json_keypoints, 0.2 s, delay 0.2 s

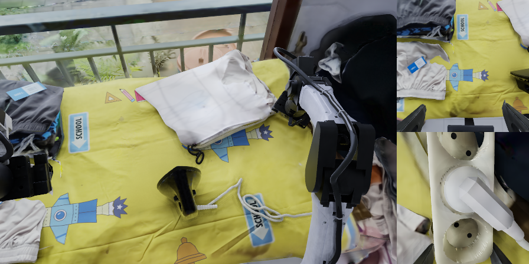R 503 -355 23, 30 -16 -94, -68 -73 -9, 62. L 275 276 315, 49 0 -87, 1 -100 1, 92. Camera 3 -1 854, 50 -7 -86, -15 -99 0
{"right": {"points": [467.6, -336.4, 136.3, 531.2, -325.8, 27.1, 475.5, -385.1, 19.5]}, "left": {"points": [216.1, 275.6, 420.1, 275.4, 219.6, 315.8, 274.3, 331.4, 315.1]}}

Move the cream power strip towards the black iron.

{"right": {"points": [473.3, -337.9, 140.8, 525.9, -343.7, 31.2, 498.6, -373.4, 27.2]}, "left": {"points": [216.0, 275.6, 420.1, 275.4, 219.6, 315.9, 274.3, 331.4, 315.2]}}
